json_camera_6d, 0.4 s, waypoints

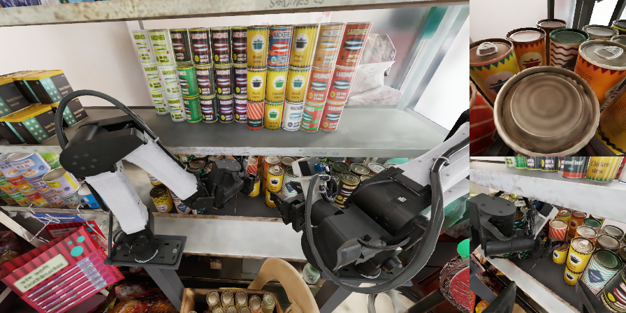R 121 84 441, -46 -30 84, 87 -32 36, 60. L 53 58 659, 54 -27 80, 83 33 -45, 52. Camera 570, -4 -80 -60
{"right": {"position": [0.121, 0.084, 0.441], "rotation": [-0.161, -0.898, -0.409, 0.873, -0.323, 0.365], "gripper": 0.060}, "left": {"position": [0.053, 0.058, 0.659], "rotation": [0.141, -0.907, -0.397, 0.828, 0.328, -0.454], "gripper": 0.052}}

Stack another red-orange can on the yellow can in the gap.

{"right": {"position": [0.121, 0.084, 0.441], "rotation": [-0.161, -0.898, -0.409, 0.873, -0.323, 0.365], "gripper": 0.060}, "left": {"position": [0.068, 0.051, 0.667], "rotation": [0.124, -0.905, -0.407, 0.818, 0.326, -0.474], "gripper": 0.040}}
